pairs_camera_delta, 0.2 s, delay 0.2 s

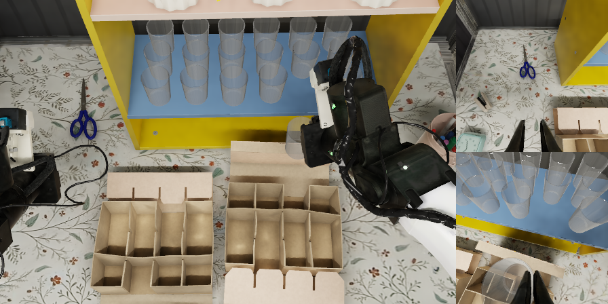R 145 -45 728, -19 -31 93, 97 -23 12, 4. L -307 13 741, 0 -40 91, 100 0 0, 15. Camera 869, 0 -46 -89

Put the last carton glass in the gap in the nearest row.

R: position x=+24 y=-85 z=+47 rotation rx=+4.8 ry=+5.3 rz=+11.9 grip=-4 | L: position x=+0 y=+0 z=+0 grip=-1
